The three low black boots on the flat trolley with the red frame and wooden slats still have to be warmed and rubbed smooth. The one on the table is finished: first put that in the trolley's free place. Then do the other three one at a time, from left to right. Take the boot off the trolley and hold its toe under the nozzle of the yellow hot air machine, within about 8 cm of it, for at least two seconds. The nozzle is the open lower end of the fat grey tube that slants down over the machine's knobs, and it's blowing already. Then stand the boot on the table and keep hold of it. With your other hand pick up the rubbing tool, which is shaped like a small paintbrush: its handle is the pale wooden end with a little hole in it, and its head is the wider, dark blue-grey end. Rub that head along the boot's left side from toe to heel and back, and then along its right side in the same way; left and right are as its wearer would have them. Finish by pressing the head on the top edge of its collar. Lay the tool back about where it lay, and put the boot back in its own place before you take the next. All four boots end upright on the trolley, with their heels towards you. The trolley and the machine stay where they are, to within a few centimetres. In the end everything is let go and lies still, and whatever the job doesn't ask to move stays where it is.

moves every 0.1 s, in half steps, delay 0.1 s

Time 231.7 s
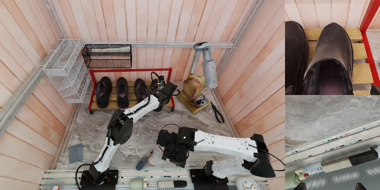C551 R537689291492598484593501462060 L529672400499556583600500501091

L494432441501494502500
L496406423506494499500
L493394418510496492500
L488384423515496487500
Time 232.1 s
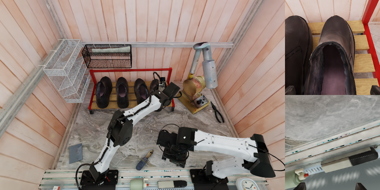C551 R537689291492598484593501462060 L530669393497558581600504501091

L470408437513494489500
L463442448507492496500
L464472461504494499500
L469484466502494500500
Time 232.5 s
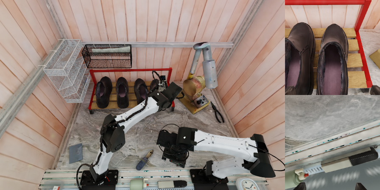C551 R537689291492598484593501462060 L528657385500554584600498501091

L475482467
L482468471505496497500
L480466471507496498500
L478466470504496499500
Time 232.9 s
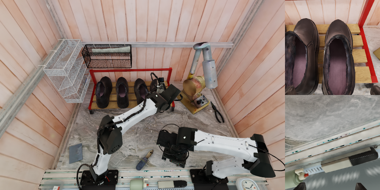C551 R537689291492598484593501462060 L525658382499555583600500502091

L478470472
L481472475
L483476477
L484478480
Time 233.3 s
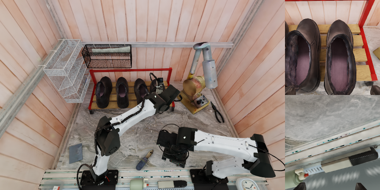C551 R537689291492598484593501462060 L524657380499555583600499502091

L486478482
L487480485
L487478485
L487478485
L489480487
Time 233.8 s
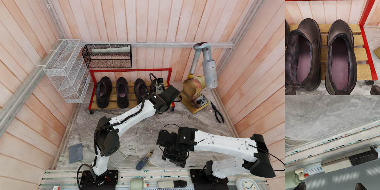C551 R537689291492598484593501462060 L523656379498555583600499502091

L492486492
L495498497
L498506500
L500508500
